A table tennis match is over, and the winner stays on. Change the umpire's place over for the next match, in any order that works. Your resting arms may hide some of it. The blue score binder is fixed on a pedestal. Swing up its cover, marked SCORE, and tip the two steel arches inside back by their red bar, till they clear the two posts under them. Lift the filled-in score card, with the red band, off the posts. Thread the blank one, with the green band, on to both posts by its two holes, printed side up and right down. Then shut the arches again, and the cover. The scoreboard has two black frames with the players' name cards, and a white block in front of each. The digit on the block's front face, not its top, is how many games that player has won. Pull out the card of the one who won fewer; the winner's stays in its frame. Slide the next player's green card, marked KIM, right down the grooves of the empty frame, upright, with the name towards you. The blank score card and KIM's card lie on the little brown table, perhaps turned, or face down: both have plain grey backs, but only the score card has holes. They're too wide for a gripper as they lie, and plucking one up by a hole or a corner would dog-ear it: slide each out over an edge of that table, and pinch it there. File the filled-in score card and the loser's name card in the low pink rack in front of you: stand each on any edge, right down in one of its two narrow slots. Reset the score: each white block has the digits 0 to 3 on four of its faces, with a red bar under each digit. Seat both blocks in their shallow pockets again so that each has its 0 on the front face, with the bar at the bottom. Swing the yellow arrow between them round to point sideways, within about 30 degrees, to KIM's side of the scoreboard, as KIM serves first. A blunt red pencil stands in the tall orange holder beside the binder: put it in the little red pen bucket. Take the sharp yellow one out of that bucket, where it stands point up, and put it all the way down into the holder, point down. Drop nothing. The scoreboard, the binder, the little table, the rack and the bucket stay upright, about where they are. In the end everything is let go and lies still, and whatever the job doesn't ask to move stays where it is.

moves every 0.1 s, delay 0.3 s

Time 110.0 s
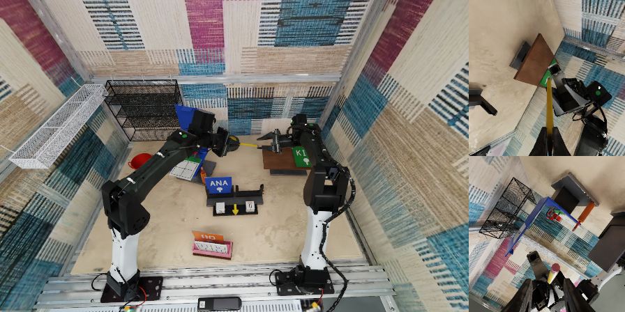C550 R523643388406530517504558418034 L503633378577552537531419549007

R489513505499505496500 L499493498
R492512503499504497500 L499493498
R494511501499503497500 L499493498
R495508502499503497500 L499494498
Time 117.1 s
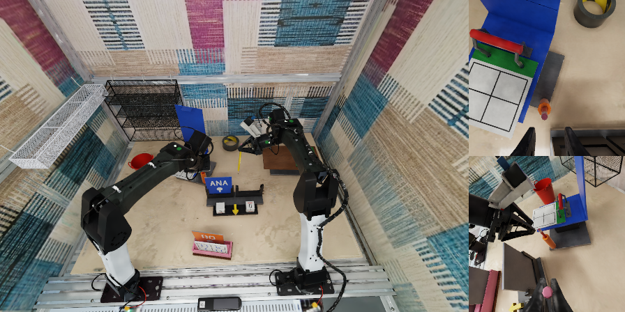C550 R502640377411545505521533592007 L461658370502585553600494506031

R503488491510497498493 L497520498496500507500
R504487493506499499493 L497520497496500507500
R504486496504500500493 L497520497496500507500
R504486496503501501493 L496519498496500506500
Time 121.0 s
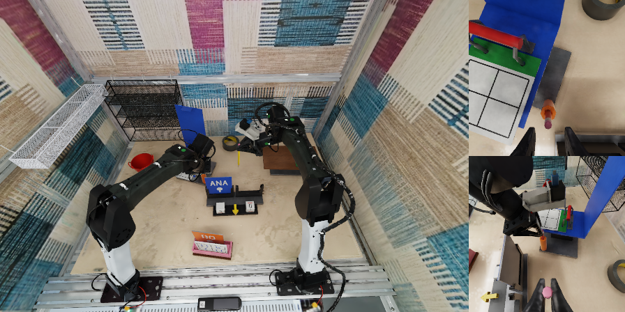C550 R500634372412548506507500600007 L460664371497586550600500506031

L498510504500500501500
L497511505
L497509504
L496506503
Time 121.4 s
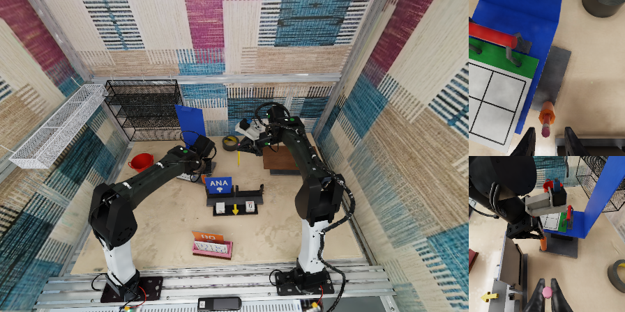C550 R500634372412548506507500600007 L461666371497586550600500505031

L496502503
L497500503
L497500502
L497500502
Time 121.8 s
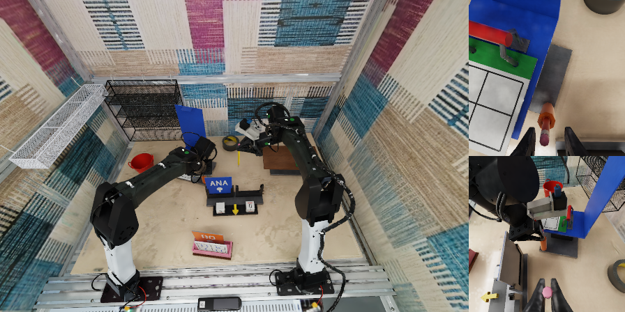C550 R500634372412548506507500600007 L461668372497587550600501505031

L497500502
L497500502
L497500502
L497500502
L498500502
L498500502
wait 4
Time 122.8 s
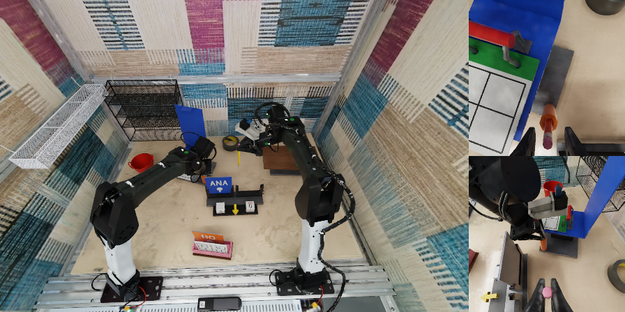C550 R500634372412548506507500600007 L460669372497587550600501505031

hold
hold
hold
hold
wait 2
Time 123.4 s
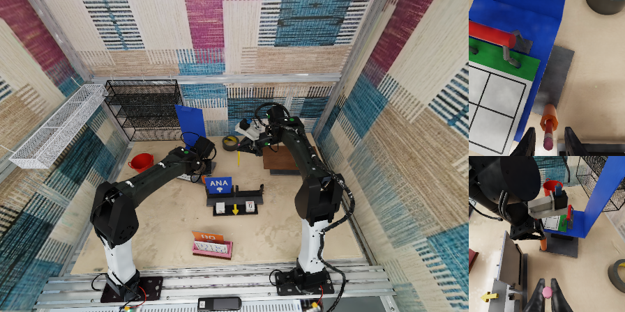C550 R500634372412548506507500600007 L460669372496587550600501505031

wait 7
L500499500500500500468
L500500499500500500468
L500500499500500500488
L501500499500500499493
L501500499500500499493
L501500499500500500493
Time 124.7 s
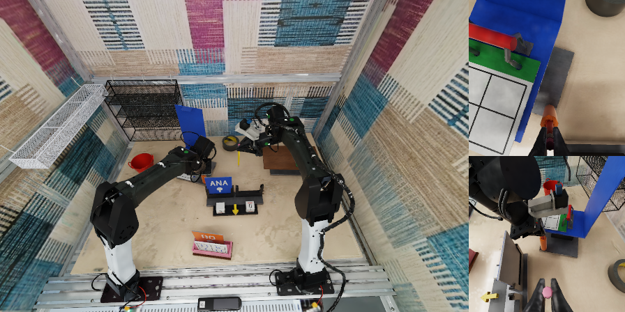C550 R500634372412548506507500600007 L460668372496586550600501506008

L501489496498501499493
L501477493497501499493
L501468492497501499493
L501466492497501499493
L500468491496501499493
L500470491496501499493
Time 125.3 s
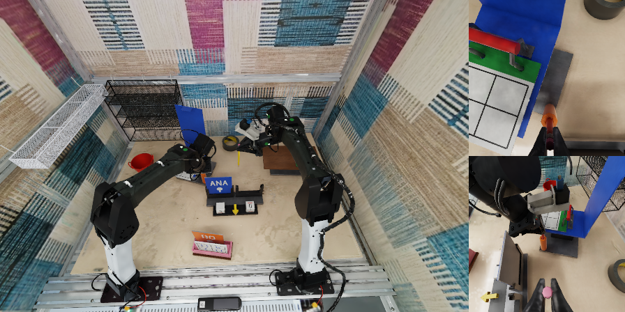C550 R500634372412548506507500600007 L460664373496586550600501506007

L499470492497500498493
L498469494498498497493
R488504505499500499493 L470470490500488498493
R477509511497501499493 L443472485501478498493
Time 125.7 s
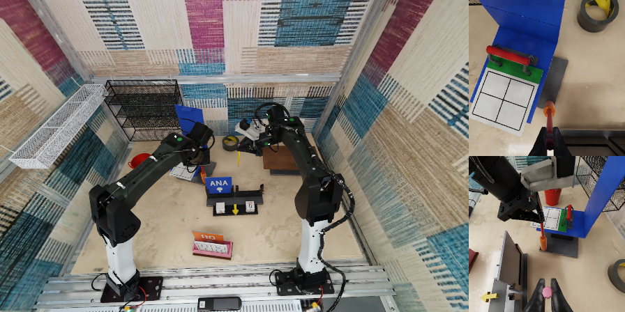C550 R500634372412548506507500600007 L460649373497586551600500505007

R457508511498502498493 L421484486499471499493
R439506505499502498493 L413483489501468498493
R430500500501503498493 L416482499505469496493
R428494500502504499493 L421486506508471495493
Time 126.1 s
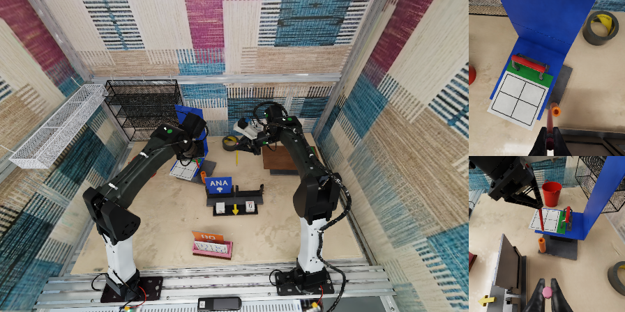C550 R497635374412547505507502600007 L452643373493585552599498516007

R434494504504506501493 L424488509509473495493
R439497508504507502493 L425486510511475495493
R457505507504506501493 L426487515512476495493
R472509507504506501493 L426489520512478496493
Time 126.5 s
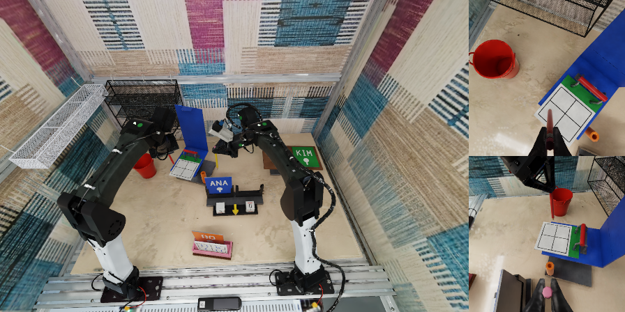C550 R470635370412548501503502600007 L420640376476584549586495550008

R489513508503505500493 L434496524509481498493
R499518508502505499493 L442504529507484499493
R503509508503505499493 L460512526504489500493
R503500507504504500493 L474514519501493500493
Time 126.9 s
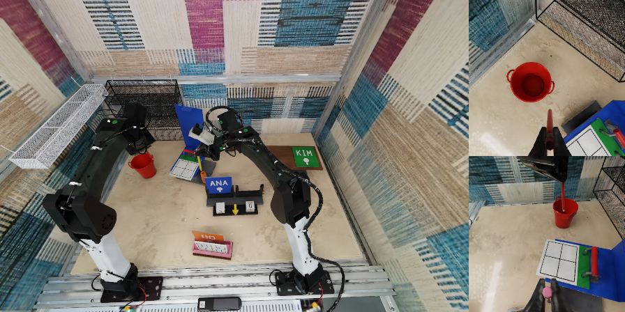C550 R458639368412547502503503600007 L394637381466580549570487570008

R502491506506503501493 L488506510501497500493
R502489506506502501493 L497497506503499500493
R503491505506502500493 L501497501502499499493
R503491504505502500493 L502499500
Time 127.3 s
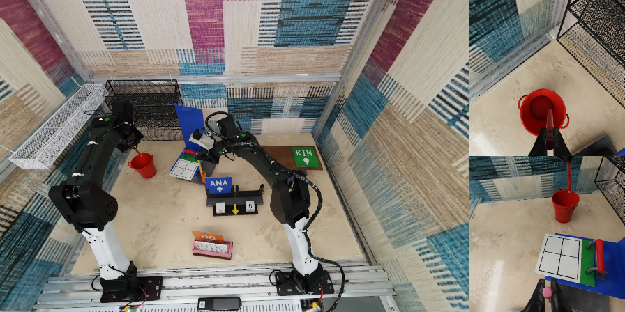C550 R458643369412548502505504600007 L382643388461580546563487576008

R503491504505503500493 L502499500
R503491504505503500493 L502499500
R503491504505503500493 L502500500
R503491504505502500493 L502500499
R503491504505502500493 L502500499
R503492503504502500493 L502500499
R503491503504502500493 L502500499
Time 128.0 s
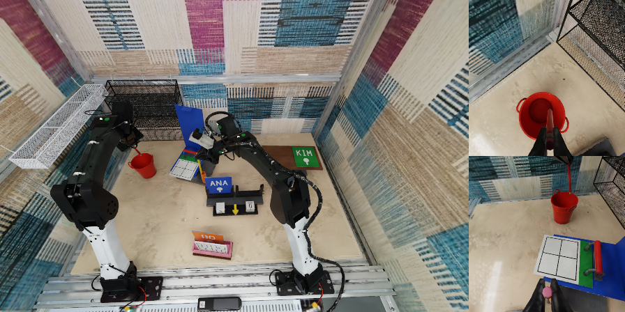C550 R458643369412548503505503600007 L382642389461579546563487576008

R503491503504502500493 L502500498
R503491502504502501493 L502500498
R503491502504502501493 L502500499
R503491502504502501493 L502500498
R503489502504501500493 L502500498
R503489501504501500493 L502500499
R503489501504501500493 L502500499
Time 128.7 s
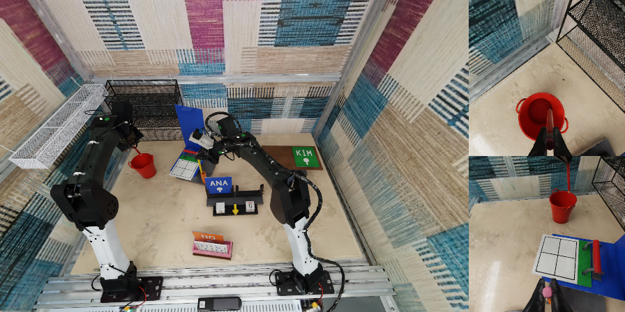C550 R457644370412548504506503600007 L382642389461579547563487576008

R503489501504502500493 L502500499
R504489501504502500493 L502500498
R503489501504502500493 L502500498
R503489501503501501493 L502500498
R503489501503501501493 L502500498
R503489501503501501493 L502500498
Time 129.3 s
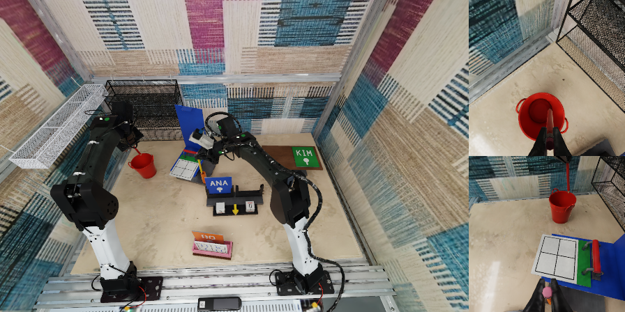C550 R458644370412548504506502600007 L382642389461579547563487576008

R503489501504501501493 L502500499
R503489501504501501493 L502497499
R503489501504501501493 L502495499
R503489500503501501493 L502495499
R503490500503501500493 L502495499
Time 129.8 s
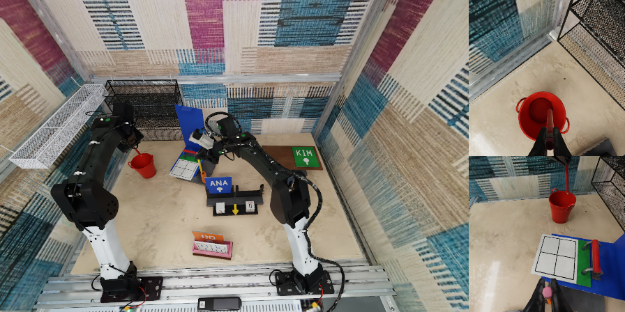C550 R458644370412548504506502600007 L382644389461580546563487577008

R503491500503501500493 L502495499
R503493501 L502495499
R503494501 L502494499
R503494501 L502495499
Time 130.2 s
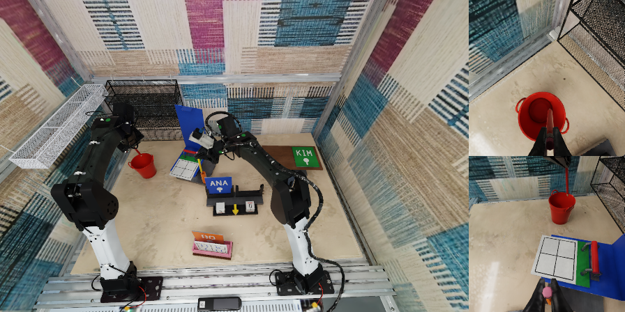C550 R458643370412547505506501600007 L382644389461580546563487577008

R502493501 L505497499503502500493
R503493501 L509499500506502501493
R503493501 L509511501506502501493
R503493501 L507518504508501501493
R503493501 L505524507508501501493
R503493501 L503529508507500501493
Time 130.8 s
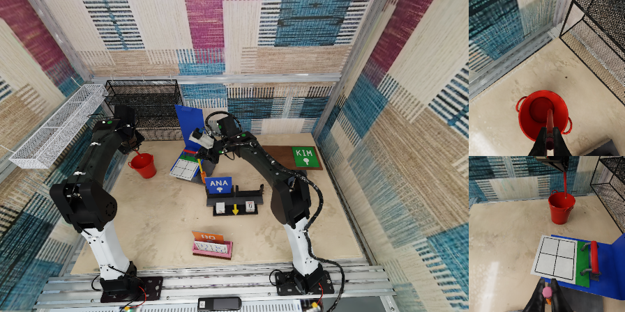C550 R458643370412548505506501600007 L383648387461580545563487577008

R502493500 L502514509507500501493
R502494500 L502508508507500502493
R501496499 L502507508507500502493
L503517505503500501493
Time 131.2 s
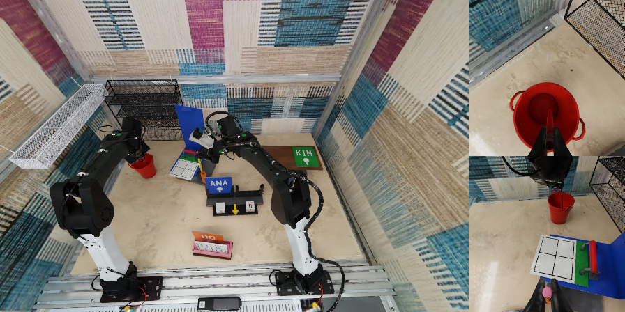C550 R458642370412548505507501600007 L384661386461580545563488577008

L502523505501500501493
L502518505501500501493
L502519504
L502515503
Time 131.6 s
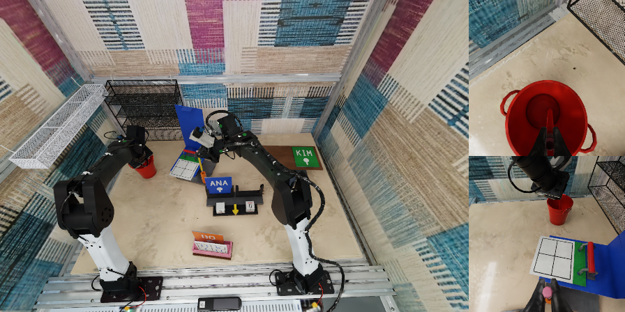C550 R458641370412547506507499600007 L384668387460579547563486576008

L502511503
L498506504499500500519
L495504504499499500519
L495488499498499500515
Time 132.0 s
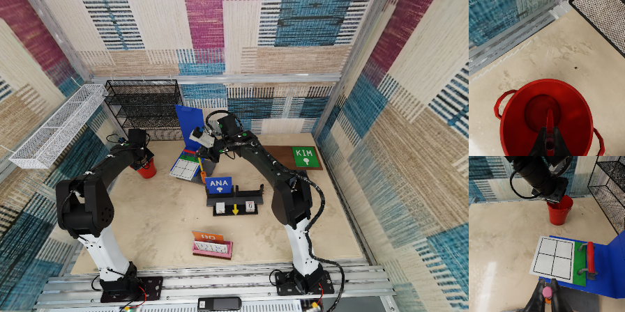C550 R458641370412547506507499600007 L384670387460578548563485576008

L498472496
L498463498499500500500
L498462499500500500500
L498475497
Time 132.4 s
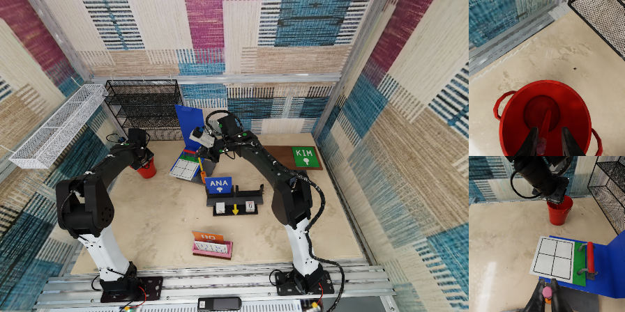C550 R458641370412547506507499600007 L384667388460578548563485576025

L498487495
L499499495
L499502497
L498503499
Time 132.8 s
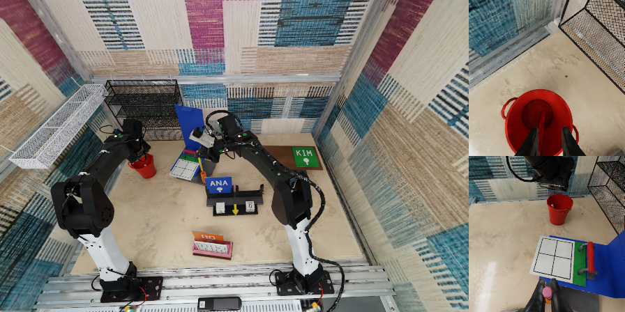C550 R458641370412547506507499600007 L384659389460577550563484576025

L498503499
L499503499
L499503499
L499503499
L499503499
L499503499
L499503499
L499503499
L499502499
L500502499
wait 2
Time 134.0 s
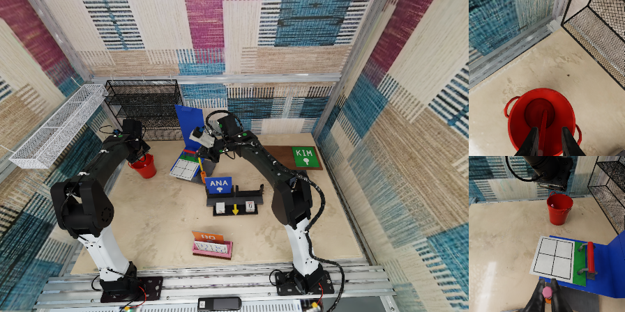C550 R458641370412547506507499600007 L383659388460578549563485576025

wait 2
R500503501
R499506501499500499493
R499509502
R499511502498500499493
R498513503
R498516504498500498493
R498515504
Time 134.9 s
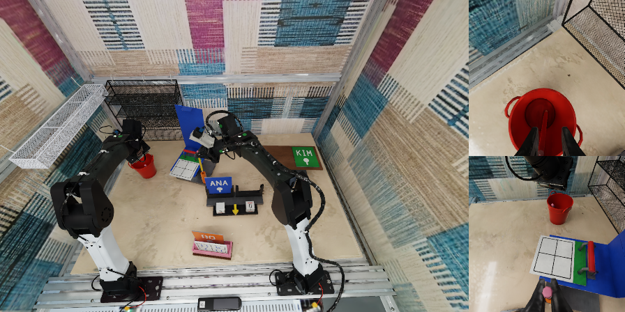C550 R458642370412548506507500600007 L383660388460578548563485576025

R497518504497500498493
R497520505497500498493
R497523505496500498493
R497525505496500497493
R496528506495500497493
R496530506495500497493
R496528506495500497493
R497525505496500497493
R497519504497500498493
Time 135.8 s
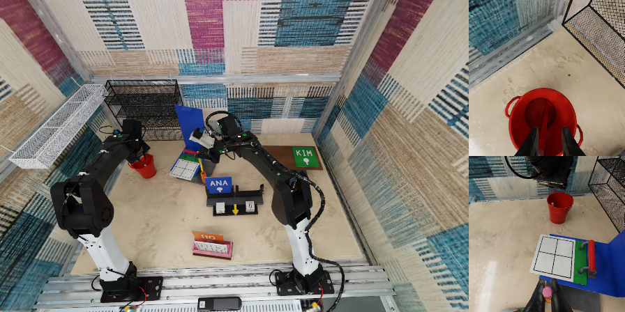C550 R458643370413548506507500600007 L383660388460578548563485577025

R498516504
R498513503498500499493
R498512503
R498513503
R498513503
R498513503
R498512503
R498512503
R498512503
R498512503
R498512503
R498512503
R498512503
R498511503
R498511503
R498510503
R498510503
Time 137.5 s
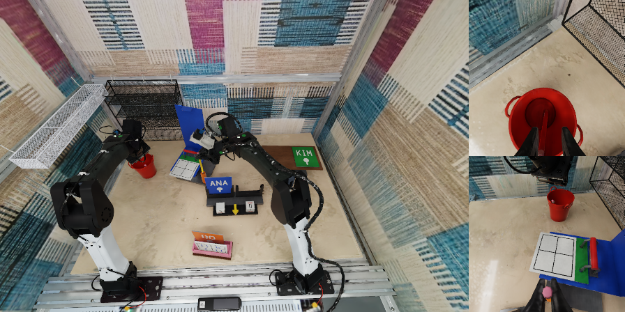C550 R458644370413549506507501600007 L383660388460578548563485576025

R498510503
R498510503
R498509502
R498509502
R498508502
R498508502
R498508502
R498508502
R498508502
R498508502
R499505501
hold
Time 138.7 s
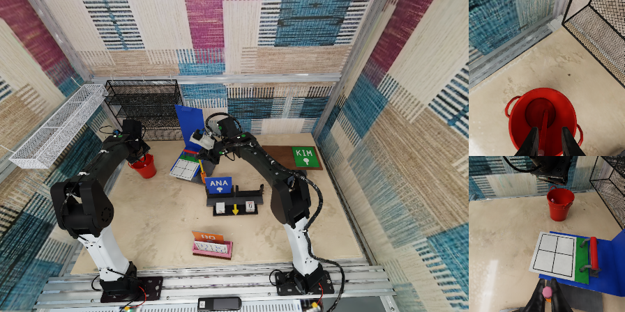C550 R458646371413549505507501600007 L383660388460578548563485576025

hold
hold
R500496498502499502509 L512491509504512499506
R499494497504498504500 L524481517509525497506
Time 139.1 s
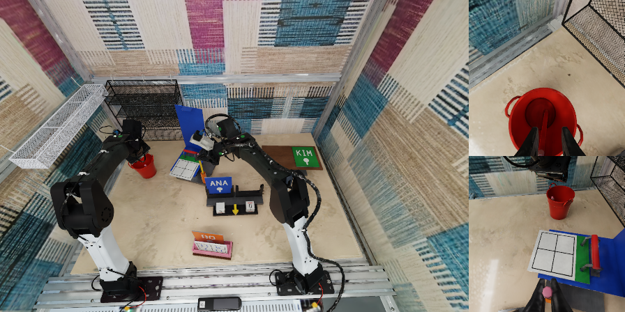C550 R458647371413550505507502600007 L383660388460578548563485576025

R503500500504499504500 L540462526519540496514
R506500503504500504500 L551438533530550496511
R507499503505500504500 L554419536539555495517
R506496502506499504500 L556410537545556494512
R505495501506499504500 L554420535544557495517
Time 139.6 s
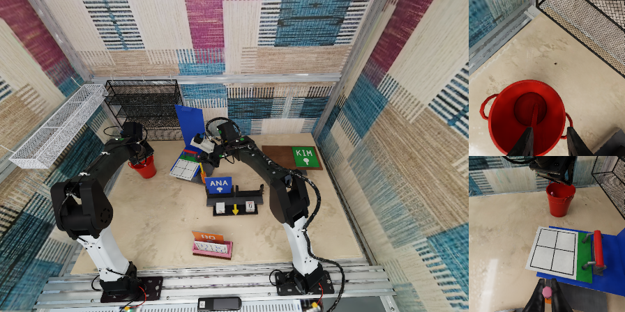C550 R458652371414550505507502600008 L390662391476579557578480560038

R504493501506499504500 L553432532543558495511
R504502502504499503500 L552435524543558498515
R503512503502500501500 L550439518544557500510
R503512503 L548436511546555502511
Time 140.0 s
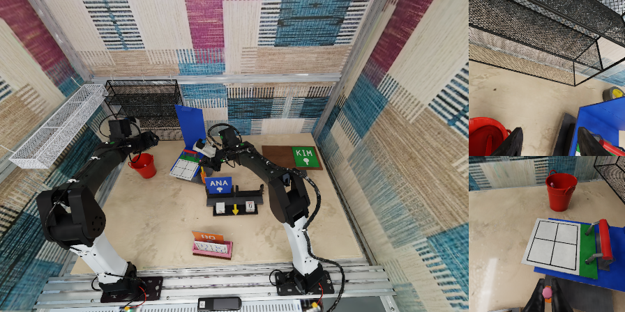C550 R459659371413550505507502600008 L404646401518556581592461506060

R503512503 L546430504549553502506
R504510502 L548435503547547503500
R504510502 L550446501543542504500
R502507500499502497522 L546464504531529504500
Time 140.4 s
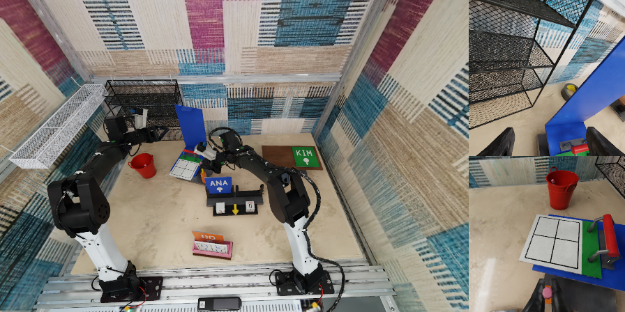C550 R459662371412548505506501600008 L417636409561527574578463449076

R500506498499502496522 L543477506520518503500
R500504498499502497513 L538484507511509502500
R500502498 L531485509508505501500
R500501498 L524486510507502501500
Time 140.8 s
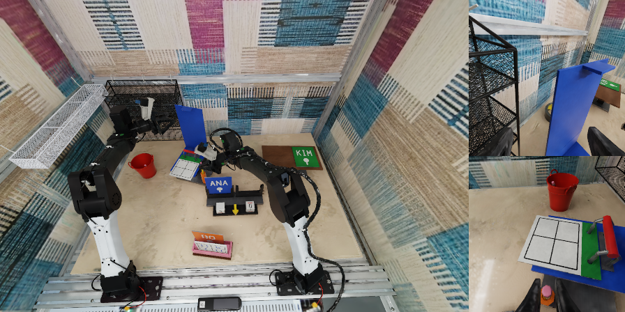C550 R459663372412547505506500600029 L431625415585504552552488416078

R500500498 L521489510505501500500
R514490495 L512492508503500500500
R529480493500499499500 L505493505
R545471495503499497500 L497488501503498500500
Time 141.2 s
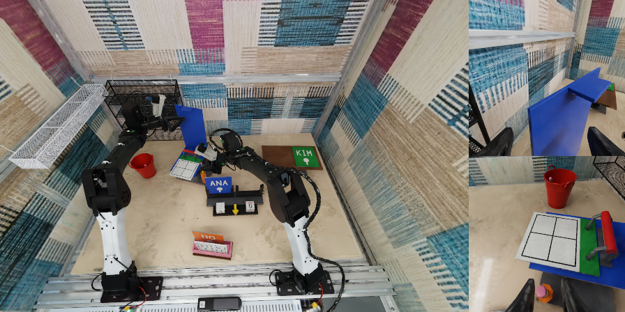C550 R459663372413548506507499600029 L441622417588502547547493412078

R557455501507499497500 L494483499503498499500
R570459510512501490495 L495482498504498499500
R576472514514503483495 L495483498504498499500
R579484515514503478495 L495483498504498499500
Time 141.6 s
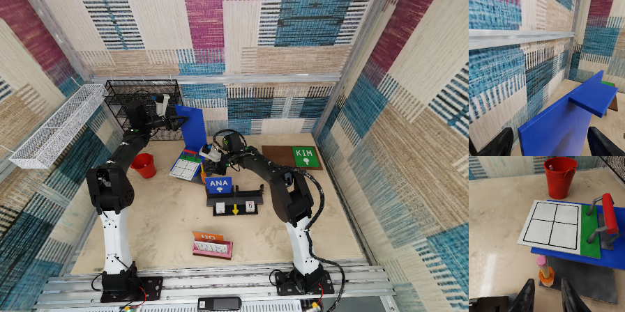C550 R469663373415553507509501600029 L443623418588502547547493412078

R581491513512503476495 L495483498504499499500
R581499515510503475495 L495483498504499500500
R581505517509503475495 L495482498504499500500
R580505518509503476495 L496482498504499500500
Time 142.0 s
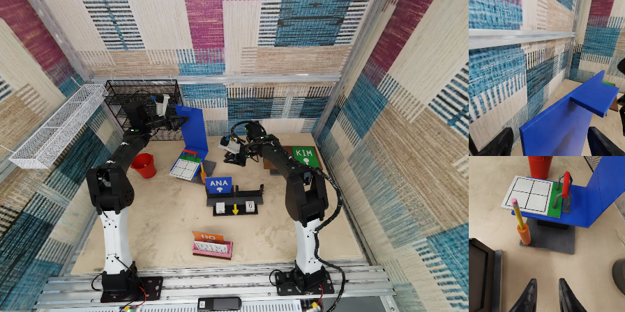C550 R493660381426564518513488598022 L443623418588502547547493412078

R580505519509503476495 L496482498504499500500
R580504521508503476495 L496482498505499500500
R580504522508504475495 L496481498505499500500
R578504520508504476495 L496481498505499500500
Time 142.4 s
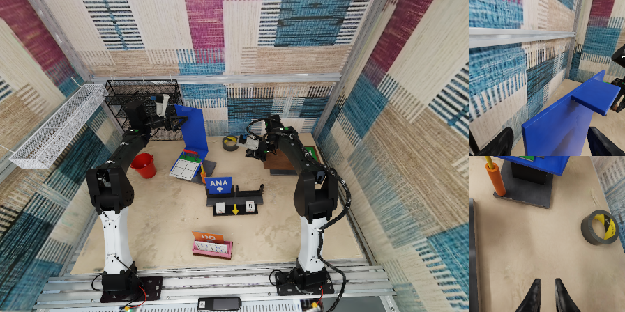C550 R518660389443576530515474595015 L442623418588503547547492412078

R577504517507503476500 L496481498505499500500
R577502519508503476500 L496481498505499500500
R579499524510503476500 L496481498505499500500
R580499525510504476495 L497482498505499500500
